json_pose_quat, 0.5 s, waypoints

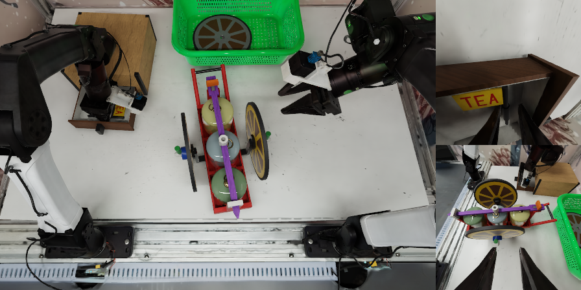R 269 -139 218, -6 76 -65, 100 8 0, 34. L 330 312 28, -24 14 -96, -97 6 25, 26. Camera -1 0 700, 34 0 -94, 0 -100 0
{"right": {"position": [0.269, -0.139, 0.218], "rotation": [0.306, -0.616, -0.667, -0.286], "gripper": 0.034}, "left": {"position": [0.330, 0.312, 0.028], "rotation": [0.041, 0.672, -0.727, -0.137], "gripper": 0.026}}

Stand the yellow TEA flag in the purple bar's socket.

{"right": {"position": [0.268, -0.139, 0.217], "rotation": [0.306, -0.618, -0.666, -0.285]}, "left": {"position": [0.332, 0.314, 0.060], "rotation": [0.030, 0.675, -0.726, -0.130], "gripper": 0.000}}
